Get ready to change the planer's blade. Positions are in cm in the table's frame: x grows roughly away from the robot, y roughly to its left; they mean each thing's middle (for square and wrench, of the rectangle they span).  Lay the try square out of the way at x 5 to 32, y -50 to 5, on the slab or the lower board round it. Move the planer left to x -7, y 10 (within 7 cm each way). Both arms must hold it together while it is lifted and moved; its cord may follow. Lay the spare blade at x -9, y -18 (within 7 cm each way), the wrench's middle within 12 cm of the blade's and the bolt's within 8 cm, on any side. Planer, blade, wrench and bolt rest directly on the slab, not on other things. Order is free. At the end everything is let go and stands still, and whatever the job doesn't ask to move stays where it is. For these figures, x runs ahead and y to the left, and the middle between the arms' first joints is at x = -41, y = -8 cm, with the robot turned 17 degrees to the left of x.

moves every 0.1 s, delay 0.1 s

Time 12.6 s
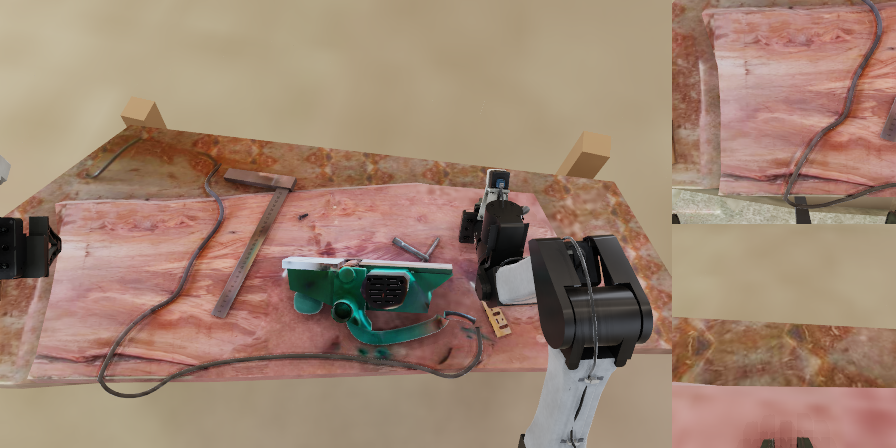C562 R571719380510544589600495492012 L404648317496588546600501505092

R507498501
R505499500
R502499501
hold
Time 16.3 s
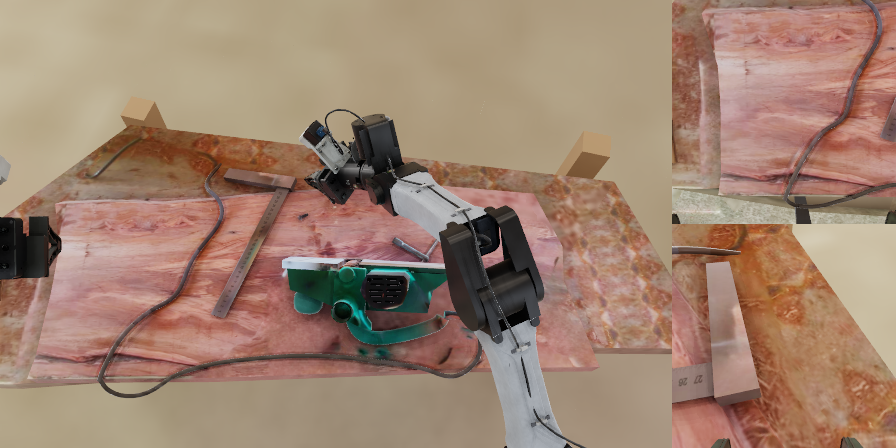C562 R487713390431558542550497587050 L404648317496588546600501505092

R447495505502497502500
R463495502
R468500502
R471502504
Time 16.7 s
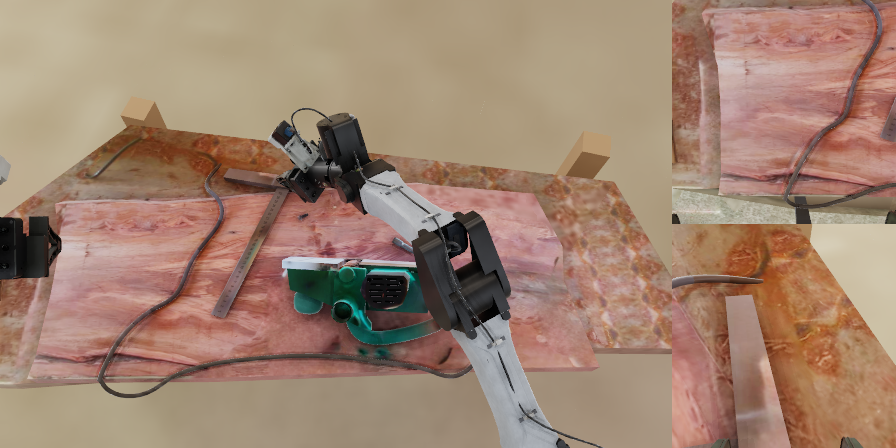C562 R474715392429558541548497588050 L404648317496588546600501505092

R471504505
R475502499
R478502497501497501500
R480498499501497502500
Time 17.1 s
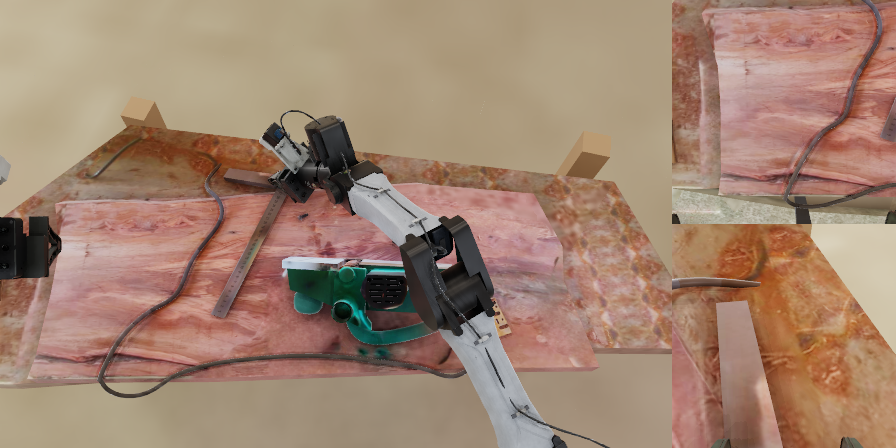C562 R469720394430558541549497587050 L404648317496588546600501505092

R481499499501497502500
R482501497501497501500
R482503496501497501500
R483505495
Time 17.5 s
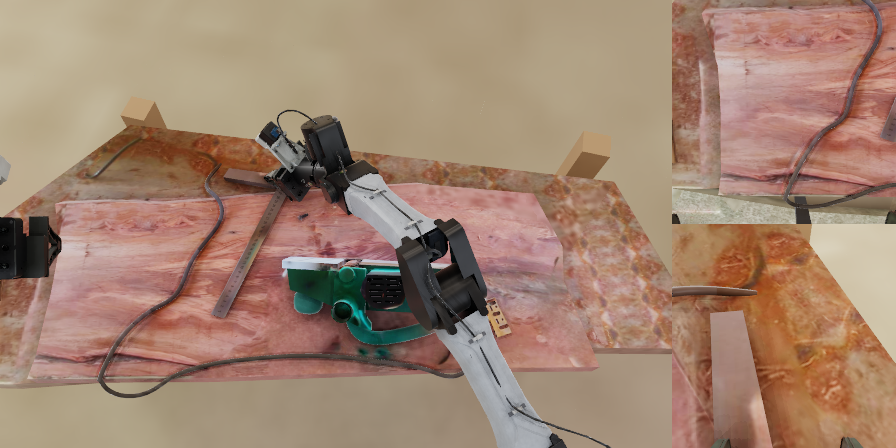C562 R467720396429557542549496587050 L404648317496588546600501505092

R483507494
R484509494
R485509493499497499500
R487508492498497499500
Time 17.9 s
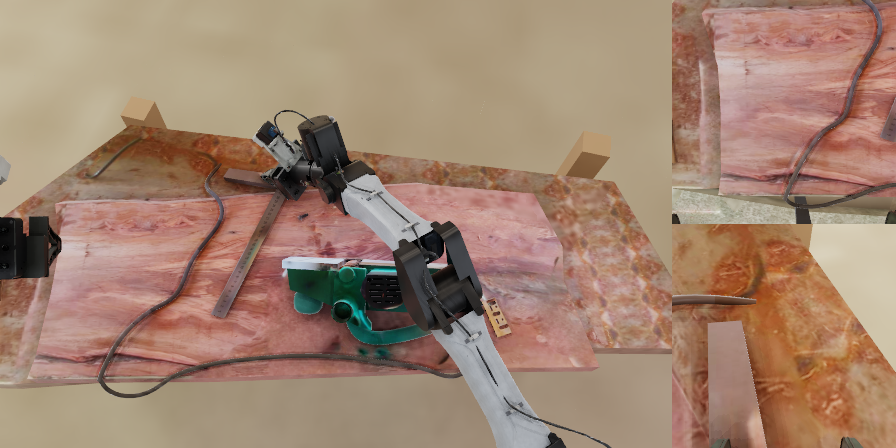C562 R465721397428555542549496587050 L404648317496588546600501505092

R488508491498497499500
R489508490499497499500
R489508490499497499500
R489508490499497499500
